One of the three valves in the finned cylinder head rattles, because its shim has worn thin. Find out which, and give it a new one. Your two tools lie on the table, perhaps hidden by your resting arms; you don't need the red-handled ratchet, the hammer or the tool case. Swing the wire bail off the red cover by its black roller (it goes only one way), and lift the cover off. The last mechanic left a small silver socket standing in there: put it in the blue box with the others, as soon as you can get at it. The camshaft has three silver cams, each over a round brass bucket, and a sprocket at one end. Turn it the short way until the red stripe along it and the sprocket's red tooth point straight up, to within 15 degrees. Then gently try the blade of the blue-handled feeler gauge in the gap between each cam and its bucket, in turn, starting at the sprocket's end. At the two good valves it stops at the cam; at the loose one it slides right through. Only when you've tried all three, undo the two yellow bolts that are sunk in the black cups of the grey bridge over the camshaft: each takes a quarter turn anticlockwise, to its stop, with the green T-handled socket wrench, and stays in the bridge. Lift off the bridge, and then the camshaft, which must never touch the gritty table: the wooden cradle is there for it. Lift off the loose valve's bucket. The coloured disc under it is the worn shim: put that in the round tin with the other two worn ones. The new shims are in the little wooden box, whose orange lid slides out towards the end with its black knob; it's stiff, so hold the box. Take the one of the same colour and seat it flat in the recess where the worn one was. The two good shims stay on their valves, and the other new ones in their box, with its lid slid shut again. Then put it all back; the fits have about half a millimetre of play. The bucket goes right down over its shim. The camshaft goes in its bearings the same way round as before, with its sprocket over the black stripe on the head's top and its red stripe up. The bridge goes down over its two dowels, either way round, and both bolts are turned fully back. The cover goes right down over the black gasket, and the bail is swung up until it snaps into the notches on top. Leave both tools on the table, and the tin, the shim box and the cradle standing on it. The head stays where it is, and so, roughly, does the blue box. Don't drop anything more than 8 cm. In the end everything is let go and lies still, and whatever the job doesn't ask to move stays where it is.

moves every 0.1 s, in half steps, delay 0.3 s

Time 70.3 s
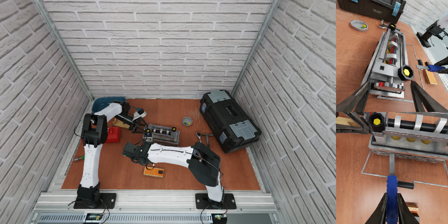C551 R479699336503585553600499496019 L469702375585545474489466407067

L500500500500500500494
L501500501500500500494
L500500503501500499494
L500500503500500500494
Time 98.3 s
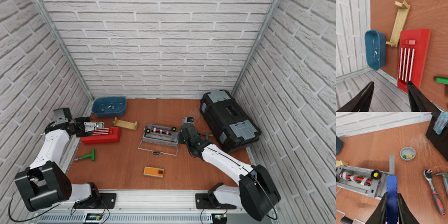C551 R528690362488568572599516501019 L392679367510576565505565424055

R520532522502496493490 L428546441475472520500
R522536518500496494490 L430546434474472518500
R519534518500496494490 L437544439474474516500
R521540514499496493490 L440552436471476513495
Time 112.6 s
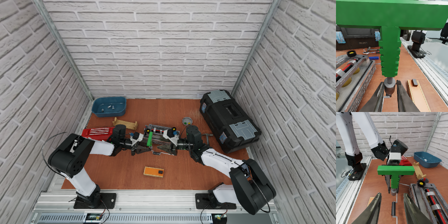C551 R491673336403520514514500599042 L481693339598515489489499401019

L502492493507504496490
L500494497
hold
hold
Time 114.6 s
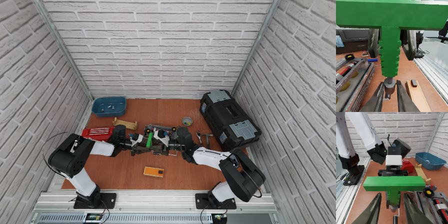C551 R479675337403519514515500599042 L481692338598514487486503401019

R498492504
R498492504
R500492503
R500496503
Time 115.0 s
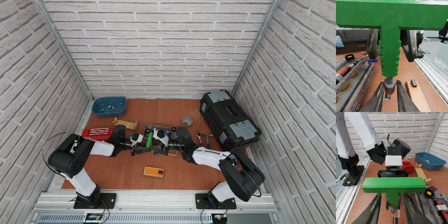C551 R479675337403519515515500599042 L481692338598514487486503401019

hold
hold
hold
hold
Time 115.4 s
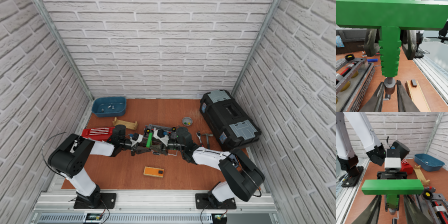C551 R479674338403518516516499599042 L481692338598514487486503401019

hold
R501502499499500499460
R501502499499500499460
R501502499499500499480
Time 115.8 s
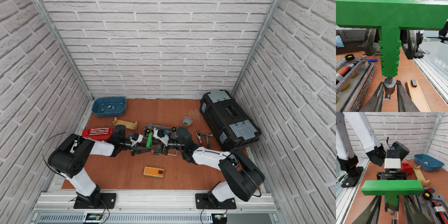C551 R479673338403518516516499599042 L481692338598514487486503401019

R501502499499498499482
R501502499499500499482
R501502499499500499482
hold
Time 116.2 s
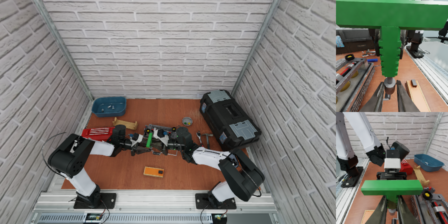C551 R479673338403518516516499599019 L481692338598514487486503401019

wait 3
L501500501500500500525
L501500501500500500524
L501500501500498500519
R499490501504500504490
R499486501507500505490 L499504499
R499484501507500505490 L499506499
R499486501507500505490 L482506500
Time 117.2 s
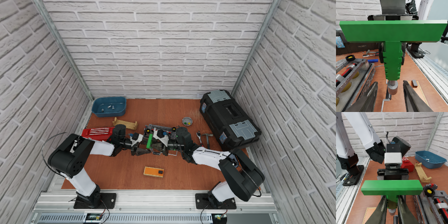C551 R479676337403521515516502599019 L481691338598513487487504401042

R499486501507500505490 L466504504
R499488501504500504490 L441500510
R499492501 L423496516
L430494509496504498500
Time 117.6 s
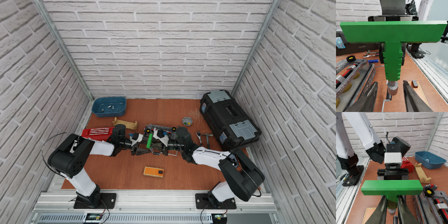C551 R479675337403520515516501599019 L480691339598514488488504401042

L452494500494504503500
L471500491491504505500
L477492513495498512500
L472482541500490518500
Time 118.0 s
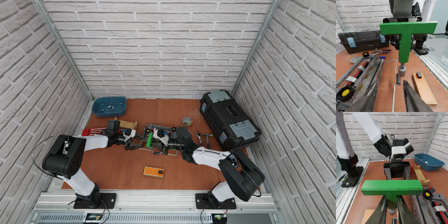C551 R479674338403518516516499599019 L469688346598516493491510401042

L475488538499488517500
R498500507497504500490 L468494542497486524500
R495498515496508498490 L461498546496484528500
R492496518496510498490 L461492549497486527500
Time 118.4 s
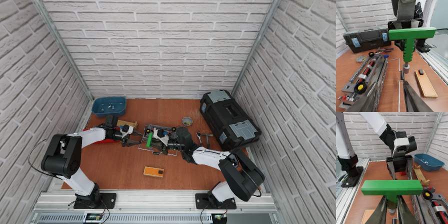C551 R479674338403518516516499599019 L466684352598522497493515401042

R486492532492518497490 L452498551494484532500
R479490546488526495490 L444512548487484536500
R482494543486526494490 L449522536484486530500
R482498554482534492490 L453528523482490527505
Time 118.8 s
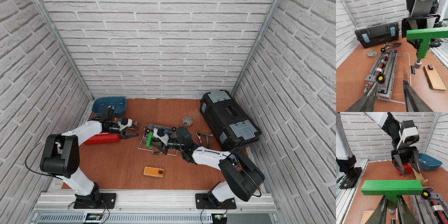C551 R479673339403518519519500598019 L462680360595532505499519402042

R483506561478542490490 L459534508479492524505
R482504570475548490490 L460528509480494523500
R485504576474554492490 L457522512482494522500
R492506575474556492490 L456522510482494522500
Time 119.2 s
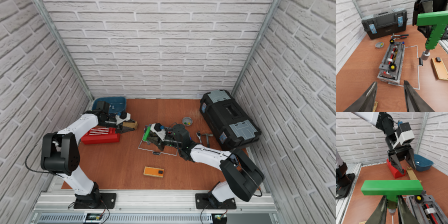C551 R475667346407519532533504594019 L454679368588546512504519402046

R498508572474558492490 L457522506482496522500
R502508568476558492490 L456524502481496520500
R506506567478560493490 L457522501481496520500
R510508561479560495490 L456522499479496519500
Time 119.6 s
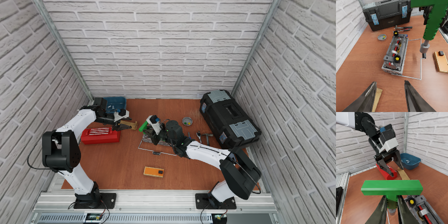C551 R472663355417523551554511584019 L448679372582556515506518402046

R514508557482562495490 L458522498479496519500
R517516552483562493490 L457524488476498519500
R517522549485562492490 L454526479473500521500
R520528544486562491490 L457524479474500518500
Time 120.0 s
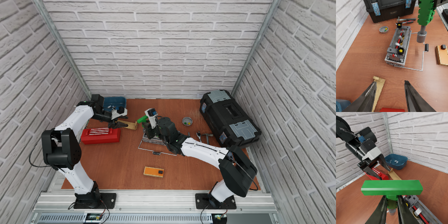C551 R471659363432527568573517566019 L442678374575564516507516402046

R523530541488562489490 L459522481475500517500
R525528534491562490490 L464520484478500514500
R527528530493562490490 L465516485479500513500
R527526521498562489490 L472516484481502509500
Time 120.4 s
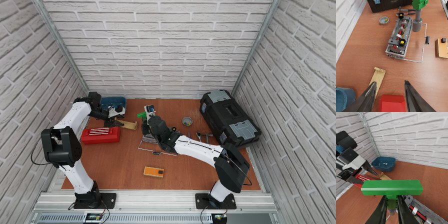C551 R472658368450531581586520546019 L437679375569571514507513401046

R530526516502562487490 L475516485481502506500
R529524509505560485490 L480518481481502506500
R531522504509560483490 L481518482481500506500
R528528501510554481490 L484516482483500505500
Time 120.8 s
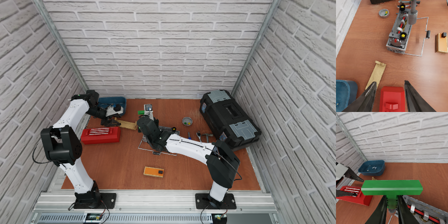C551 R473659371476533591596519519019 L432678375564576513507511401046

R526538499510548478490 L484514485483500502500
R521550500505536476490 L485516486484500501500
R518554502501526477490 L488516487484500501500
R515550502500518479490 L491516487484502501500
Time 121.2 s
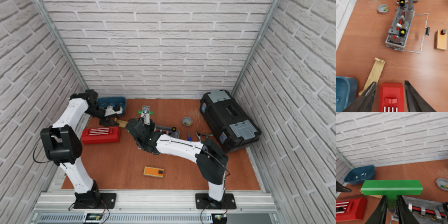C551 R473660371496530595599516500019 L430678375561578512507509401046

R511542503500512482490 L494516487486502499500
R508532503499510484490 L495516488486502499500
R507532502499508484490 L495516486485500498500
R506534500499508484490 L495516486485500498500
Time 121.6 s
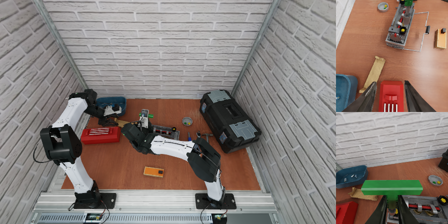C551 R474666371507529596599510490019 L429678375560579511507509401046

R504538502498508483490 L496514487487500498500
R504540502498506483490 L499508490493500498500
R504536502498506483490 L500500494
R506528500498506486490
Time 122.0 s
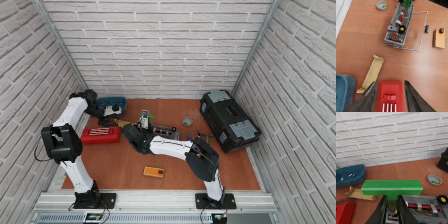C551 R474668371508529595599508489019 L428679374561579508507505400046

R507524499499506487490
R507524499499506487490
R507522499499506487490
R507524499499506487490
